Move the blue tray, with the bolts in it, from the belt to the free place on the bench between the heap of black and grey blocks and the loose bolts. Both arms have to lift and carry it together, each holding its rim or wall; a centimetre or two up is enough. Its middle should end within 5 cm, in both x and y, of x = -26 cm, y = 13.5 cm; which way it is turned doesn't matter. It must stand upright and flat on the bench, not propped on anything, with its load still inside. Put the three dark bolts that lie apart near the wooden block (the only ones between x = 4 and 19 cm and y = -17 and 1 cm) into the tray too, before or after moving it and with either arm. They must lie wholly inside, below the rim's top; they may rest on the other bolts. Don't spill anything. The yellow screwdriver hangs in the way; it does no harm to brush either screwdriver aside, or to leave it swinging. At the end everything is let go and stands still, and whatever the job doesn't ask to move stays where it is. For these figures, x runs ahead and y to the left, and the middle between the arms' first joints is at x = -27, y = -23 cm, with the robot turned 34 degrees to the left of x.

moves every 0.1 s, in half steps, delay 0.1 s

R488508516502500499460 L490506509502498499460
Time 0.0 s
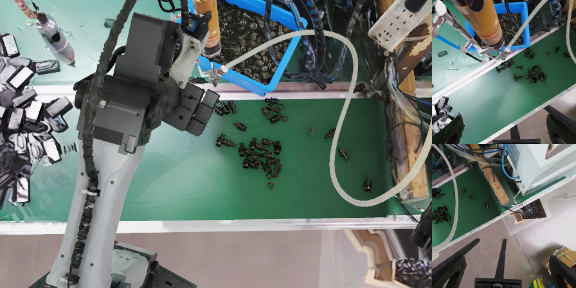C574 R580696271518588543589504454094 L482694323524589540587498451093

R478514532504500499460 L481510520502496499460
R453530571510500499475 L458524548506492498476
R436536599516504497500 L443530572511490495500
R428540620522506495500 L433540594515490493500
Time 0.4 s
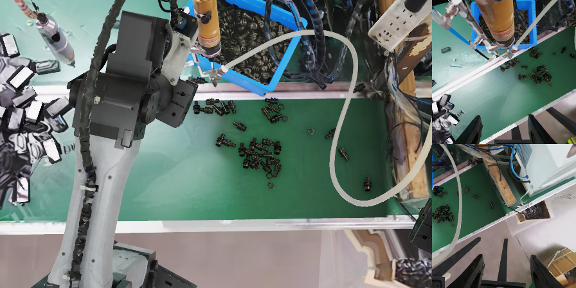C574 R572703280515589543591505458051 L475698327521589541591498458051

R433536629525512494500 L432542607519492492500
R439534636529516493500 L441540616520496492500
R440538644530518495500 L449540620522498491500
R438544647528518496500 L469542625522502489500
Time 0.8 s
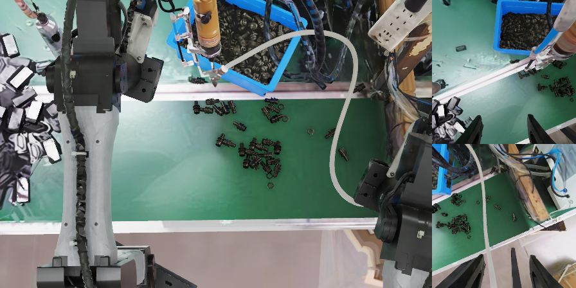C574 R558712298515585550592506461051 L462708342519587545594497466051

R436542647530518495500 L482544625519504488500
R436538645530516495500 L506544624517508488500
R435536641530514497500 L522542621515510487500
R436534639529514498500 L539536614513512488500
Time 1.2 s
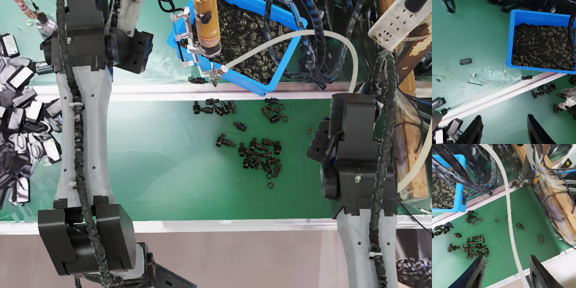C574 R545723319518581556591507459051 L460720358523586546594493466051

R434524639529512498500 L551526612513514488500
R433512638527510498500 L561522605513516488500
R432506634525510499500 L563524598510514486500
R440514619519510500500 L551530578509510487500
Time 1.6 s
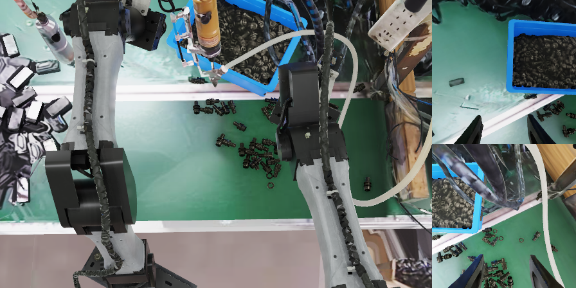C574 R533731338520577560591509459051 L467728372529585544591490459051

R447528606515510500500 L540536563507508489500
R467538575510508499500 L528528544508504491500
R485540553508508500500 L521518535508504493500
R497524530508506500500 L516508526508502493500
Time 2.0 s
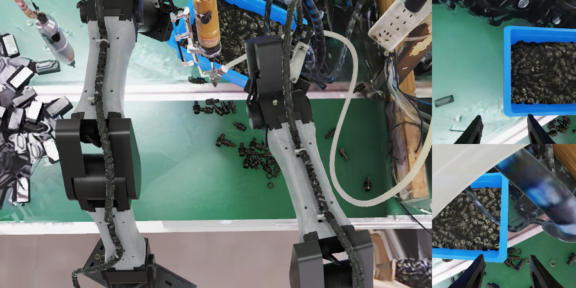C574 R525739350521576562590510458051 L470735379532584544590488457051

R501508525510506499500 L517508520506502494500
R502500520508504500500 L515510514504502493500
R503504516506504498500 L516512510502502493500
R504506511 L514512506500502494500
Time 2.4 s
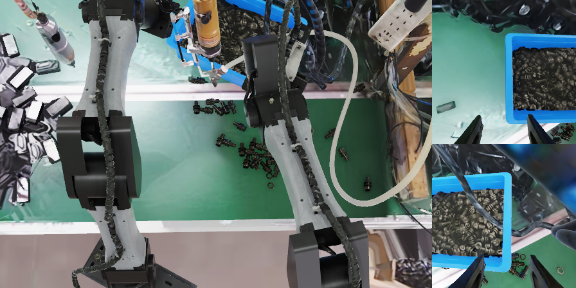C574 R525740352521574564590512457051 L471735380532583546590489457051

R503506510 L512512507500502494500
R505506509 L512510507500502494500
R505506509 L512510507500502494500
R505506509 L514510504500502494500
R504506507 L512510505498502494500
R504506507 L512510505498502494500
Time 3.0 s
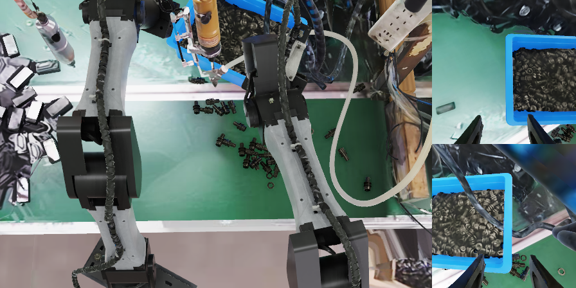C574 R525740353521574564590512457051 L471735380532583546590489457051

R504506507 L512508505500502494500
R502504506 L514508504500502494500
R502504506 L512508505500502494500
R502504506 L512508505500504494500
R502502506 L512506505501504496500
R502502506 L512506505
R502502506 L512506505
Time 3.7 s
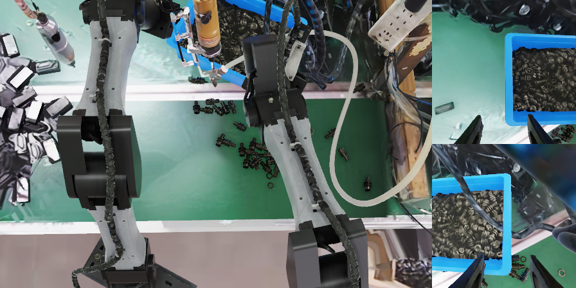C574 R526741353522574564589511457051 L471735380532583546590489457051

R502498506 L512506505
R501498504 L512506505
R501498504 L510506505
R501498504 L507506504
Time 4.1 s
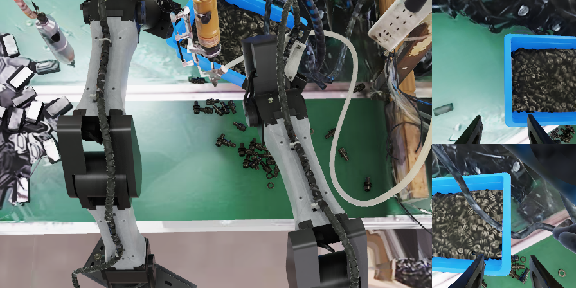C574 R526741353522574564589511456051 L472736381533582546589488456051

R501498504 L505504503
R501498504
hold
hold
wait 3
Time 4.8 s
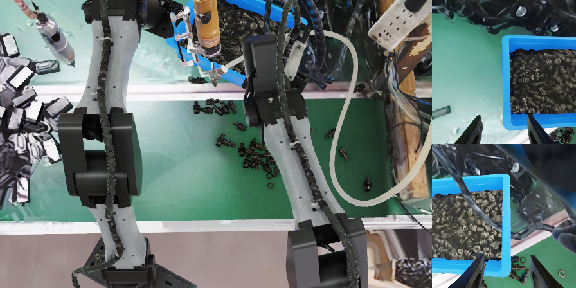C574 R526741353522574564589511456051 L472736381534582546589488456051

R499496502
R499496502
R499496502
R501502510 L504510505
R503510516 L510518512
R509526531 L523538526
R514540540 L531552539
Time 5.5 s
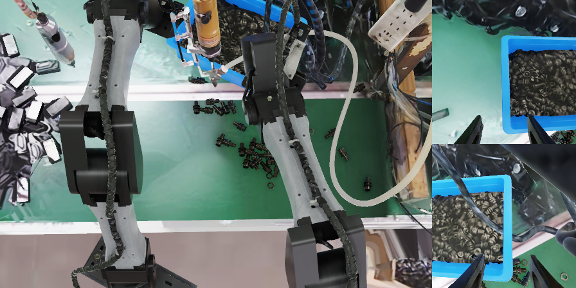C574 R525743355523573564589511456051 L474739382535582545588487455051

R516546545 L532558544
R519546542 L525550549
R516540539 L516534552507494502500
R509532537 L510520553511494503500
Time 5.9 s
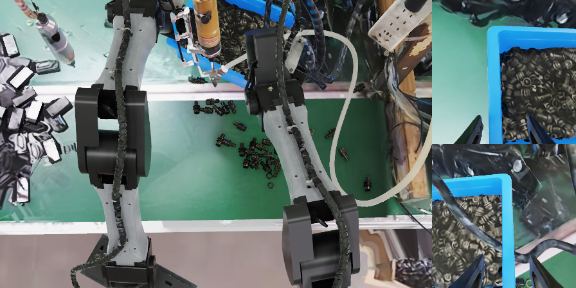C574 R529752362524574563588510454051 L480753386537584540587484454051

R506524532502494501500 L505510551511494503500
R504520526502494501500 L503506545511494503500
R501514516501494502500 L501498537509494503500
R502508514 L497492530509494503500
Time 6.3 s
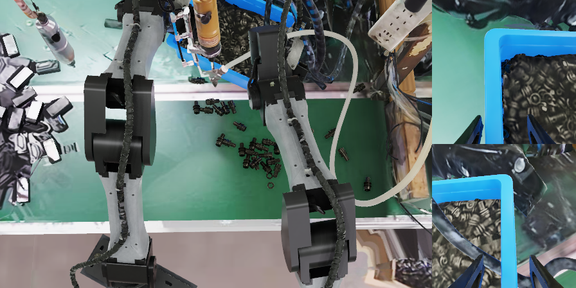C574 R530756366524573564588511454051 L482758390537583542588484455051

R501504510 L496486526507496504500
R500502506 L492484523507496504500
R499502504 L492484521507496504500
R499502504 L493486517506496505500
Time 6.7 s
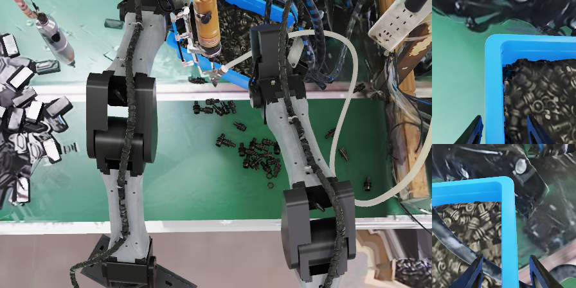C574 R530756366524573564588511454051 L483758391537582543588484455051

R499502502 L493486517506496505500
R499504502 L492486515506496505500
R499504502 L492486515505496503500
R499504502 L492488515505496503500
R499504502 L492488515505496503500
R498504501 L492488515505496503500
L491488513503496503500
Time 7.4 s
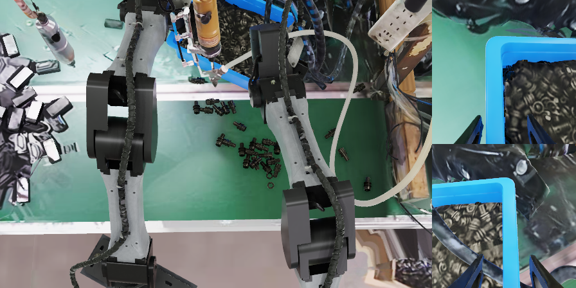C574 R530756367524573564588511454051 L483758392537582544588485455051

L491488513503496503500
L493488512503496503500
L493490511503496503500
L492492509
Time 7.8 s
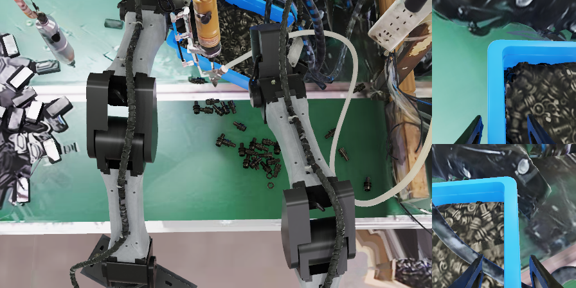C574 R530756367523573564589512455051 L483757392537582544588485455051

L492492509
L492492509
L492492509
L492492509
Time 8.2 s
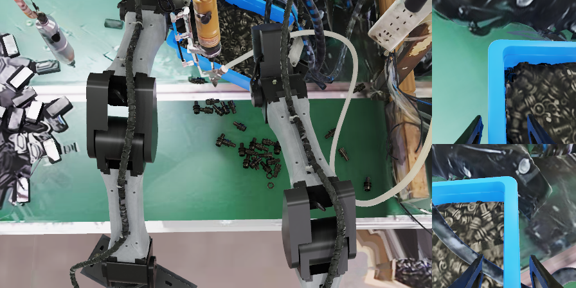C574 R530756367522573564589512456051 L483757392536582544588485455051

L492492509
L494492508
L496492507
L497496505
hold
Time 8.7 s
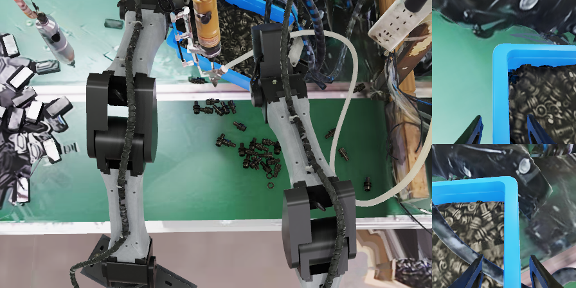C574 R530756367522573564589512456051 L482756394535582546589487456051

hold
hold
R502500499500500500460 L499500498500500500460
R502500499500500500460 L499500498500500500460
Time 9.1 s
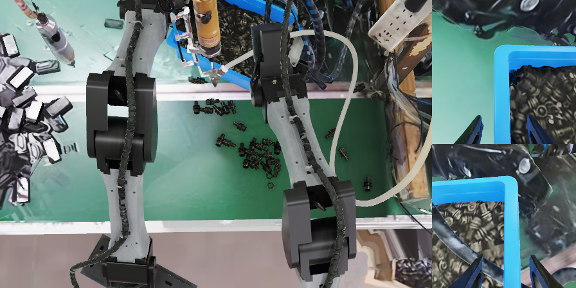C574 R530756367522573564589512456032 L482756394535582546589487456032

R502500499500500500469 L499500498500500500468
R500500500500500500489 L499500498500500500488
hold
hold
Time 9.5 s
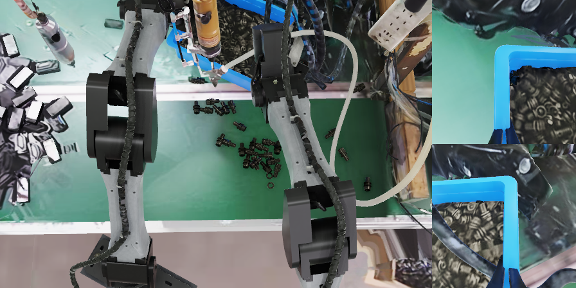C574 R530756367522573564589512457004 L482756394535582546589486457004

hold
R501478510508502500497 L503482510507504502497
R500456521516504499497 L504464520515504500497
R502420533527504500497 L508436533524506497497
R501384546538506501497 L512406545534506496497
R504350553549508502497 L514376554542508493498
R504314561557508501497 L519346561550508491497
R505286563561508502497 L519320563554508492498
R505256565566510503497 L520294565558510491497
R507236563568510502497 L522274564560510490498
R509220562570512502497 L522256564562510489497
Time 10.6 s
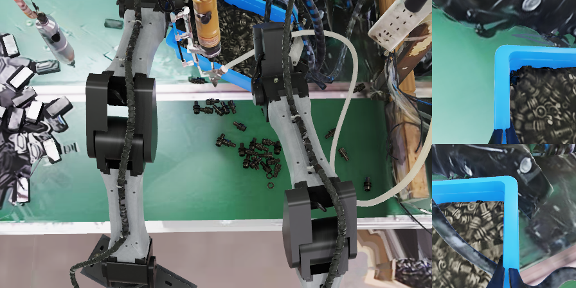C574 R530755367521574564590512457004 L482755393535582545590485458004

R504218553570510502497 L516256554562508489497
R501222544570510502497 L510260541562508489498
R486240523568506502497 L490280516560504490498
R471248507568504502497 L473288494560502490498
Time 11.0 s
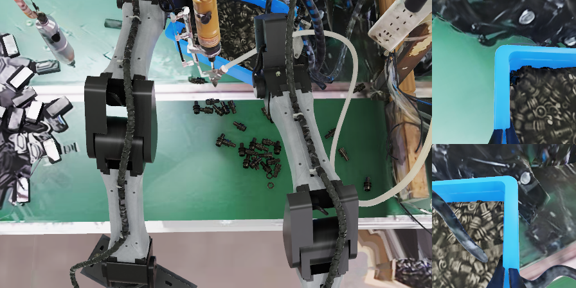C574 R529750368520574564590512457004 L482750394535582545590485458004

R450254486568498502497 L452296465560496492498
R435258478570494504497 L435300451563494493498
R427264479575490506497 L424306444565490495498
R421274482578488508497 L418316444568486498498
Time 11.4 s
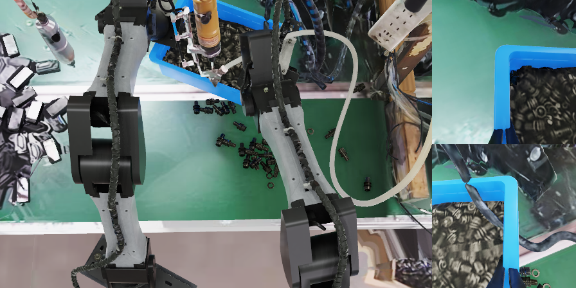C574 R519749355514577562593511465004 L469750377531584545593484467003

R418282483576486508497 L415328440567486500498
R416290484574486509497 L413340441565486501498
R412298485572486511497 L413352441562486504498
R412304485571486514497 L413362441562486506498
